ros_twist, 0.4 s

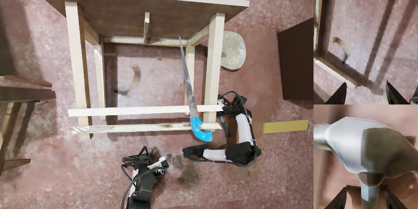R 299 -418 16, -2 1 -100, 31 -95 -2, 56. L 169 153 282, 53 -22 -82, -84 -21 -49, 57. Camera 463 147 944, -8 -11 -99, -11 -99 12

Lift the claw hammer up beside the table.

right_twist: {linear: {x: 0.000, y: 0.001, z: -0.001}, angular: {x: 0.00, y: 0.00, z: 0.00}}
right_gripper: {position: 0.056}
left_twist: {linear: {x: 0.000, y: 0.000, z: 0.000}, angular: {x: 0.00, y: 0.00, z: 0.00}}
left_gripper: {position: 0.058}
